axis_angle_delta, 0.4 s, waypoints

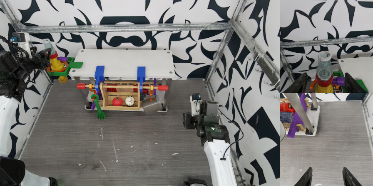R 294 -314 222, 70 5 -71, 4 -100 -3, 53. L 476 329 468, 99 -14 -6, -14 -99 -1, 64. Camera -110 -83 889, 63 0 -77, -1 -100 -1

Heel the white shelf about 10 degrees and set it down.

right position: 4.0 2.5 2.5; rotation: 0.03 -1.00 0.08 14.8; gripper: 5.4
left position: -3.5 -0.5 -1.5; rotation: 0.30 0.67 -0.67 1.2; gripper: 6.3
